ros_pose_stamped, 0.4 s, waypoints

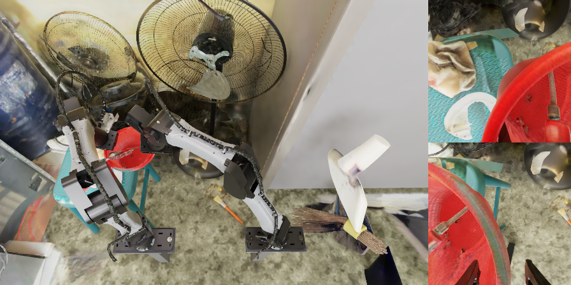R 279 196 616, 27 27 -92, 13 -96 -25, 45. L 302 351 609, 31 -9 -95, -23 -97 2, 5. Camera -171 0 1386, 52 -2 -85, -1 -100 1
right_pose: {position: {x: 0.2786, y: 0.1956, z: 0.6165}, orientation: {x: -0.980, y: -0.046, z: -0.144, w: 0.132}}
right_gripper: {position: 0.0454}
left_pose: {position: {x: 0.3022, y: 0.3511, z: 0.6088}, orientation: {x: 0.980, y: -0.115, z: 0.162, w: 0.029}}
left_gripper: {position: 0.0045}

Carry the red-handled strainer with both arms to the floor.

right_pose: {position: {x: 0.2872, y: 0.2003, z: 0.6056}, orientation: {x: -0.978, y: -0.043, z: -0.158, w: 0.131}}
right_gripper: {position: 0.0457}
left_pose: {position: {x: 0.3022, y: 0.3511, z: 0.6086}, orientation: {x: 0.980, y: -0.115, z: 0.162, w: 0.029}}
left_gripper: {position: 0.0000}
